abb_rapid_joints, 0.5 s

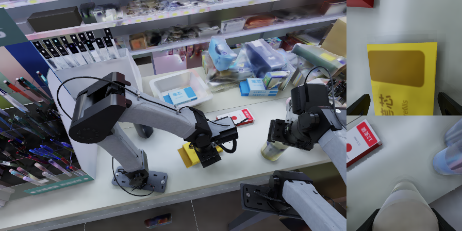R joints 3 41 38 -62 5 12, 169 -239 120, 42 -7 -91, -17 -98 0, 64. L joints -68 84 42 -37 -18 -8, 145 10 34, 36 -6 -93, -80 -53 -28, 91. Camera -180 19 630, 61 18 -77, 17 -98 -9
T_ROB_R: MoveAbsJ [2.8,41.1,37.9,-62.4,5.4,11.6], vmax, fine, tool0;
T_ROB_R: g_MoveTo 64.1;
T_ROB_L: MoveAbsJ [-68.2,83.5,41.7,-36.7,-18.4,-7.8], vmax, fine, tool0;
T_ROB_L: g_MoveTo 91.3;

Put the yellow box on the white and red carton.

T_ROB_R: g_MoveTo 49.8;
T_ROB_L: MoveAbsJ [-62.7,82.7,40.5,-34.7,-13.6,-3.2], vmax, fine, tool0;
T_ROB_L: g_MoveTo 92.2;
